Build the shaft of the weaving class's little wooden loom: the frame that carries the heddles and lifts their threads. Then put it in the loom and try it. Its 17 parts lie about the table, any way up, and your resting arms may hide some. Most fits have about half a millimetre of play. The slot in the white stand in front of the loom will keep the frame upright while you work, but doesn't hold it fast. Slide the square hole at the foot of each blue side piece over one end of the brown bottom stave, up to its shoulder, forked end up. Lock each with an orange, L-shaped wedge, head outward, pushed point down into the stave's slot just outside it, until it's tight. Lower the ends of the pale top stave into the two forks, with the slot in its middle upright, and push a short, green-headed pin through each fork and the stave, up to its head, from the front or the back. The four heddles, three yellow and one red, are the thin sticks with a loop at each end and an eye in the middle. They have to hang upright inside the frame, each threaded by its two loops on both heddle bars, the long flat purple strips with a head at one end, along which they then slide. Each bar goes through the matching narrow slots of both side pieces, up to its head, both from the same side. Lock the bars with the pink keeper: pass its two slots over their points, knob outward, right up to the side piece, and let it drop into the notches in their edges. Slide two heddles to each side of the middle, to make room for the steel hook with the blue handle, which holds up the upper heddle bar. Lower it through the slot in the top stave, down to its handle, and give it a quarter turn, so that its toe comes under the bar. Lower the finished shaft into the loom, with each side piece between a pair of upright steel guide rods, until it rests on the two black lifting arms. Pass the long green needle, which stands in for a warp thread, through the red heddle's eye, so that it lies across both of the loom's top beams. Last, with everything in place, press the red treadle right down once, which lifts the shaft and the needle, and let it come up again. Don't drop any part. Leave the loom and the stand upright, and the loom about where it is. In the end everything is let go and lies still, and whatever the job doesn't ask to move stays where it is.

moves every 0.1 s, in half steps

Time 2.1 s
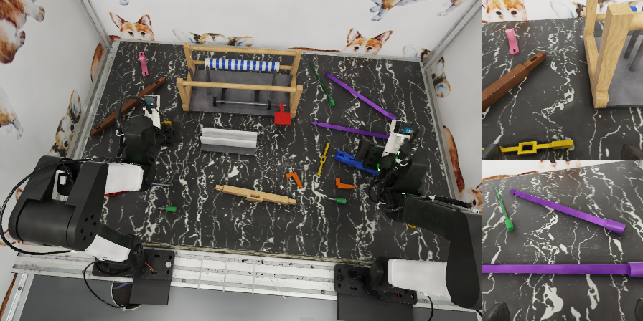C566 R598682344514545588598503483091 L444682365504543590600506493090

L500496503500500500460
L499490506503502500460
L497492512495508506472
L495494519489514511492
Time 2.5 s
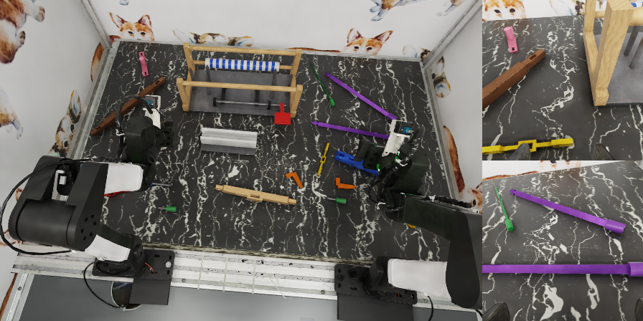C566 R598682344514545588598503483091 L443683365504545589599507492046

L486484531485520517500
L480476536482524519500
L472488539474526522500
L469502539464530523500
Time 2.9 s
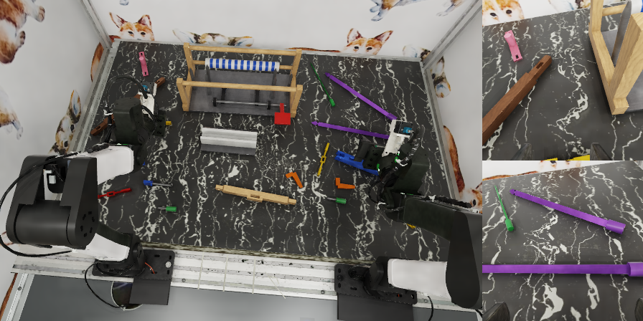C566 R598682344514545588598503483091 L438679373507552585598514484044

L465512537458530525500
L463526534453530524500
L460534523449530522500
L458534520448530520500
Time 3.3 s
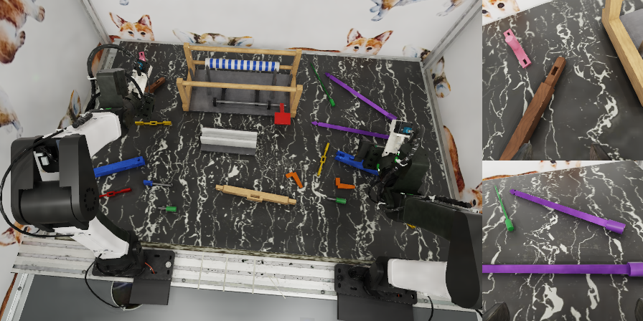C566 R598682344514545588598503483091 L430678382508567574593522470044

L454532513448530518500
L456532506445530515500
L456532496446530512500
L457532488445530507500
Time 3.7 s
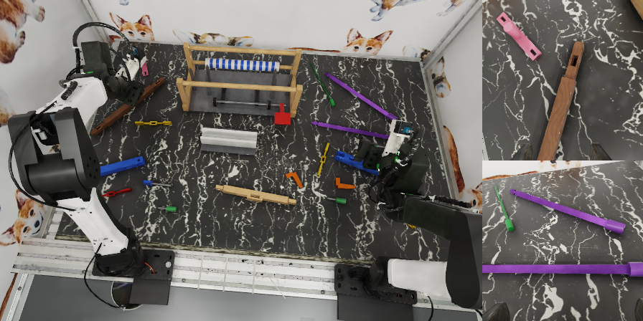C566 R598682344514545588598503483091 L421680389508582557587522455044

L458532475444532503500
L461530467447530500500
L479528460456526496500
L487524454462522494500
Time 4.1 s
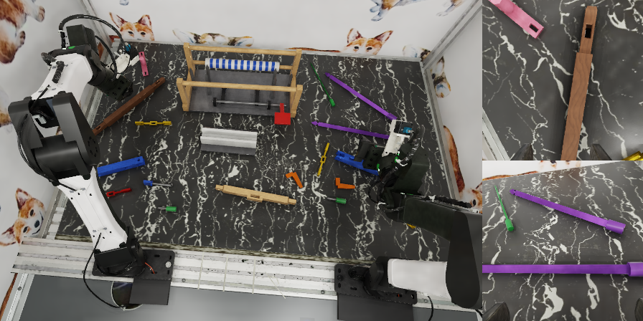C566 R598682344514545588598503483091 L413683389510592539580515443044

L494520456467520493500
L491514466471518492500
L489512470474516492500
L492512471477512493500
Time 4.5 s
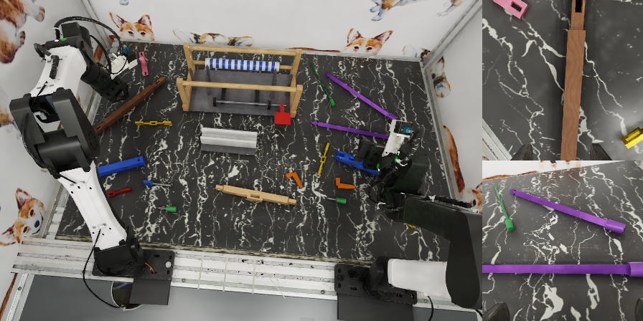C566 R598682344514545588598503483091 L410684387513595528576509436044

L498516474481510492500
L501518479483508491500
L502520486485508491500
L504514489488506491500
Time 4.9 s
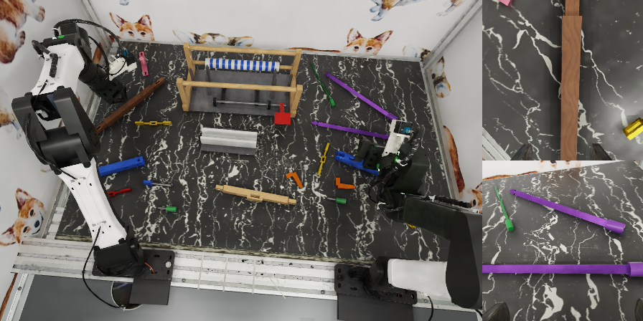C566 R598682344514545588598503483091 L409686386514596522574504433044

L505510486491504492500
L507504487492502493500
L505502491494502492500
L505502491495502494500
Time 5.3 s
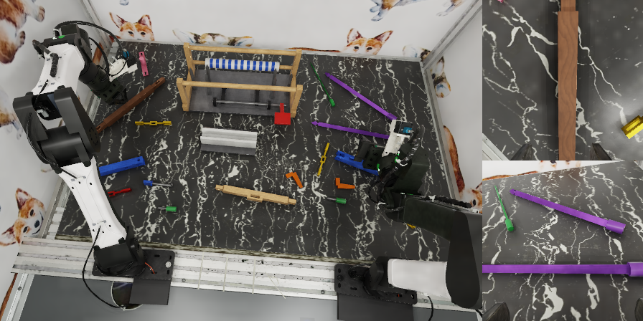C566 R598682344514545588598503483091 L409687386515597521573503432044

L505502491495502494500
L505504491495500494500
L505504491495500494500
L505504491495500494500
L505504491495500494500
L505504491495500494500
L504504492495500494500
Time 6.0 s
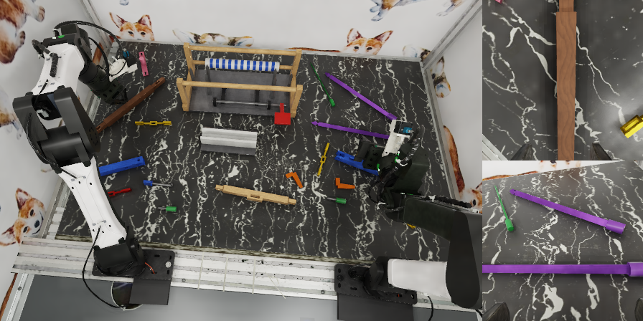C566 R598682344514545588598503483091 L409687385516597520573502432044

L504504495496500495500
L503502498
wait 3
L507506499
L513510500499500498500
L515520503
L518528507
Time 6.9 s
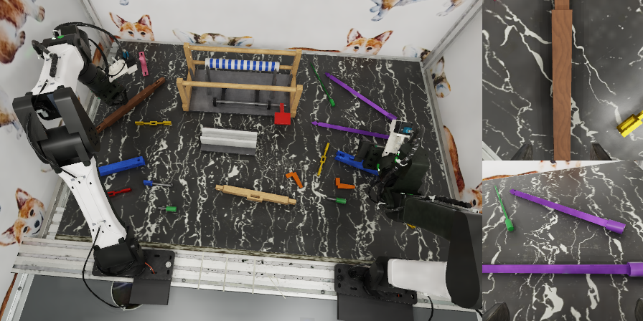C566 R598682344514545588598503483091 L410687385517597519573500432044

L517540509
L520546510499500498500
L519540508
L513534510
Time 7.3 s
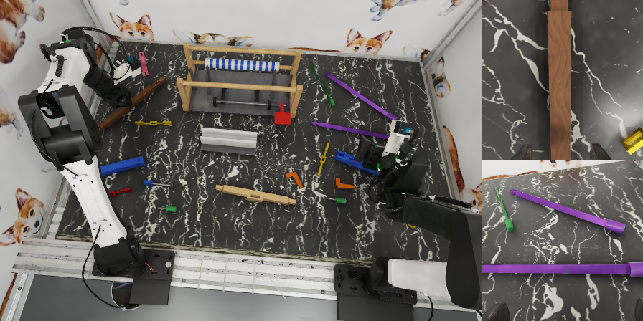C566 R598682344514545588598503483091 L411692386518597518573500431044

L506530511502500499500
L505530509
L505528509503500500500
L506524505
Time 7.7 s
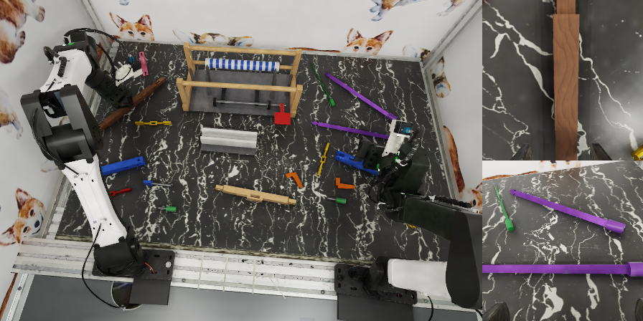C566 R598682344514545588598503483091 L411695387518596520573501431044

L506526501
L506526498497500500500
L506524498
L506520498
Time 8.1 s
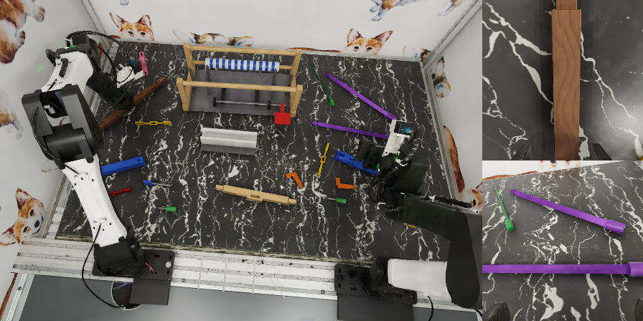C566 R598682344514545588598503483091 L411697387518597519573500431044

L507516499
L507510499499500498494
L506510501499500498494
L506510501
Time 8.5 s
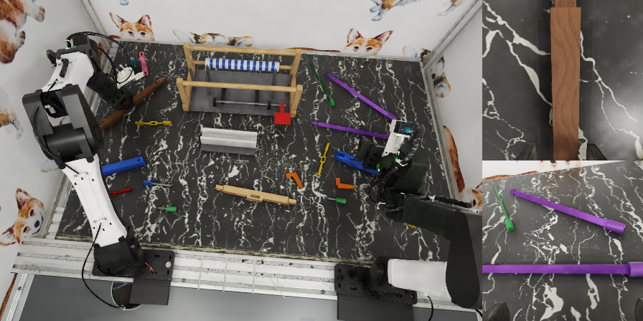C566 R598682344514545588598503483091 L411697387518597519573500431038

L507510499
L508508501
L506506501
L506506501500500500494
L506506501500500500494
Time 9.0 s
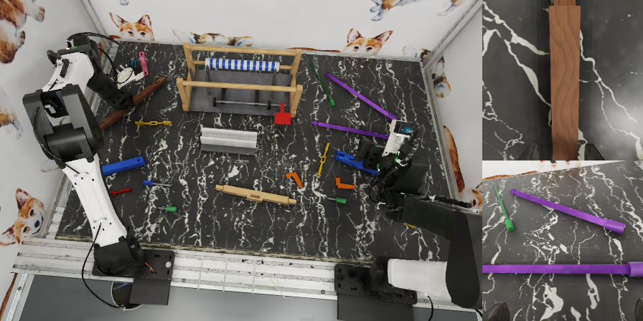C566 R598682344514545588598503483091 L411698387518597519573500431034

L508506501
L506506501
L506506501
L506506501
L506506501500500500494
L506506501500500500494
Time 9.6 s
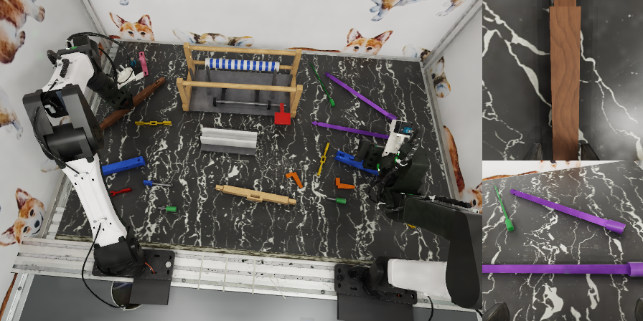C566 R598682344514545588598503483091 L411698387518597519573500431029

L506506501
L504506499
L506506498
L505506496
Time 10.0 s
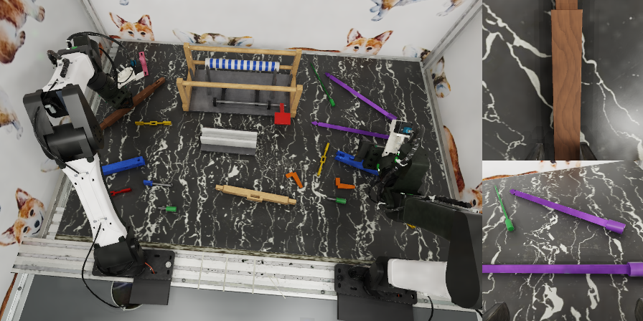C566 R598682344514545588598503483091 L411698388518596519573500431027

L505506496497498500472
L505506496497498500472
L503504498497498500483
L503504498498500501483
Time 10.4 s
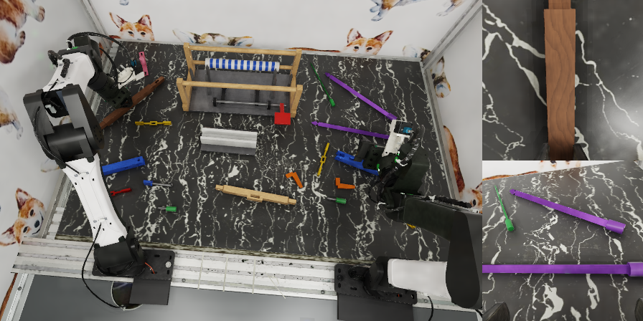C566 R598682344514545588598504483091 L411698388518596519573500431017

L502504496498500501483
L502504496
L502504496
L503504498
L503504498
L503504498
L502504496
L502504496
L502504496
L502504496
L502504496
L501484502503500500490
L499464508506500501490
L499454506
L501446504
L499434506506500501490
L498422507507502502490
L496406498506504505490
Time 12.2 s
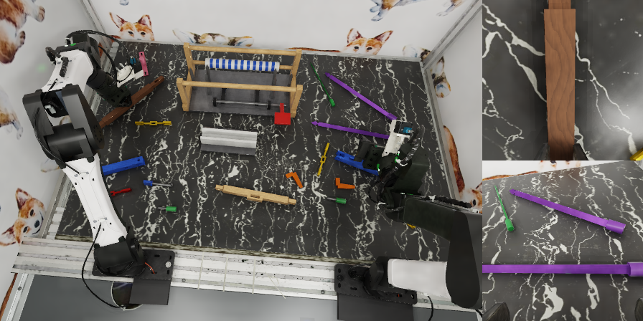C566 R598682344514545588598503483091 L412695387518597518573499432017

L496396488503506508490
L498404456496508511490
L500408432490510513490
L501420410484512515490
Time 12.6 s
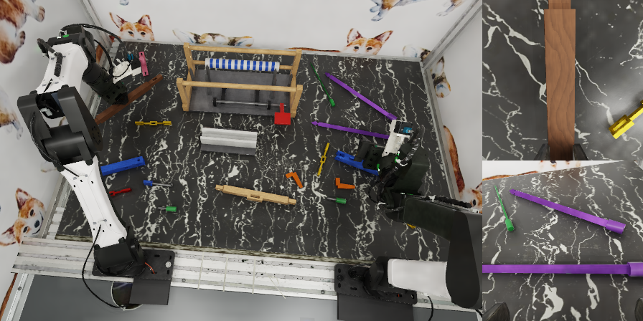C566 R598682344514545588598504483091 L412687382517598514571498430017

L502440428486510511490
L501452423483512511490
L502456418481512512490
L504452401480514513490
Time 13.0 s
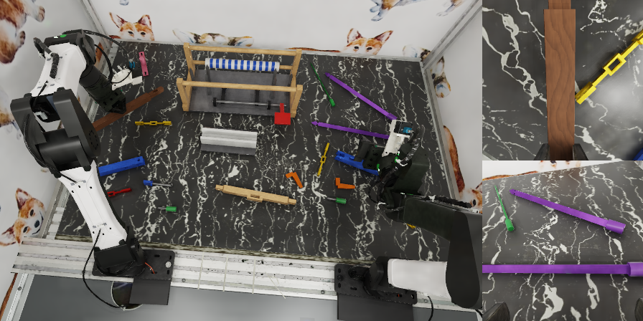C566 R598682344514545588598504483091 L413685370514599502568492427017

L501448426487510513490
L514444433490514510490
L527446434489518509490
L541450420486522508490
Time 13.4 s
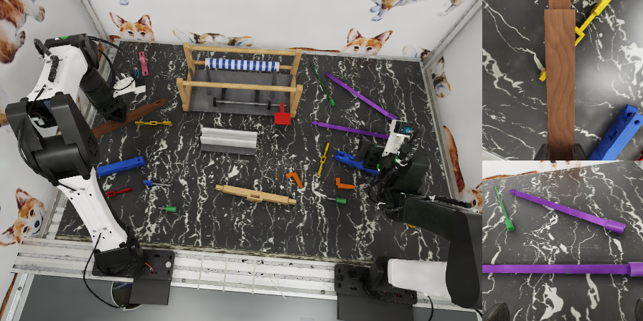C566 R598682344514545588598504483091 L417681361511599494564488424017

L560450433491526505490
L570450453497526500490
L577452468503526498490
L559460475502520496490
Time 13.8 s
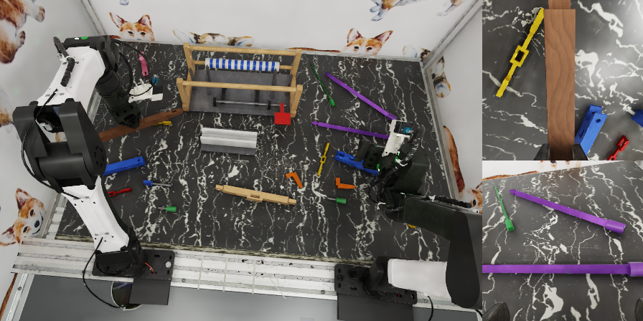C566 R598682344514545588598504483091 L429678355510599490553486416017

L562460482506518495490
L569460492509518493490
L582460495514518492490
L564462498514514492490
